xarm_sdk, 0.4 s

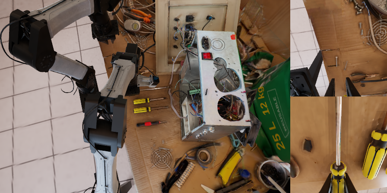R 181 158 22, -1 0 -100, -14 -99 1, 20. L 147 366 117, 6 5 -100, 99 -13 5, 20. Camera 146 -170 817, 10 34 -94, 96 -28 0
right.set_servo_cartesian([180.5, 157.7, 22.4, 179.7, 0.3, -8.3])
right.set_gripper_position(178)
left.set_servo_cartesian([147.0, 366.4, 116.6, 177.2, -3.5, 82.9])
left.set_gripper_position(177)

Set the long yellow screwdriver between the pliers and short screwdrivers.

right.set_servo_cartesian([179.8, 156.7, 23.4, 179.1, 0.7, -8.3])
right.set_gripper_position(304)
left.set_servo_cartesian([146.9, 366.3, 116.5, 177.2, -3.5, 82.9])
left.set_gripper_position(183)
